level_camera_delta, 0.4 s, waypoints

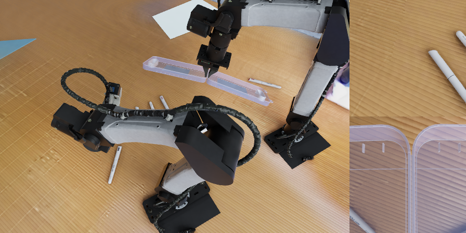R 111 573 576, -13 99 7, 95 14 -27, 6. L -181 582 409, 1 61 79, 98 17 -14, 36. Camera 720, 0 82 57, 100 0 0

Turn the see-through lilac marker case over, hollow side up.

R499564539535511477494 L501542454460500494501
